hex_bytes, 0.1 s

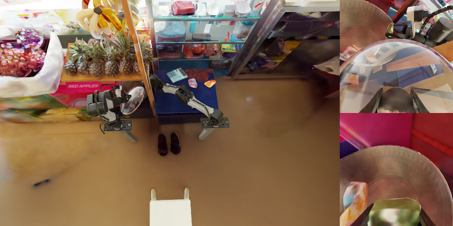R -248 1337 774, -82 42 40, 45 4 89, 53. L -335 1215 572, 55 57 61, 79 -59 -16, 40. Camera 1498, 0 94 33, 100 0 0

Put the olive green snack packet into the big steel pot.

8008008008008008007A7800800800800800800FFF
